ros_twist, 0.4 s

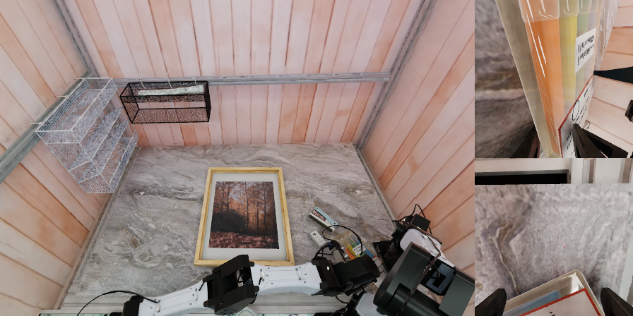R 150 -462 16, 2 -16 -99, -100 0 -2, 88. L 135 -383 20, 28 -72 -63, 25 -58 77, 30. Camera -123 -7 828, 70 3 -72, 1 -100 -3

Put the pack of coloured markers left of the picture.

right_twist: {linear: {x: 0.000, y: -0.003, z: 0.002}, angular: {x: -0.01, y: 0.00, z: 0.01}}
right_gripper: {position: 0.088}
left_twist: {linear: {x: 0.000, y: -0.001, z: 0.002}, angular: {x: 0.01, y: 0.01, z: 0.00}}
left_gripper: {position: 0.022}
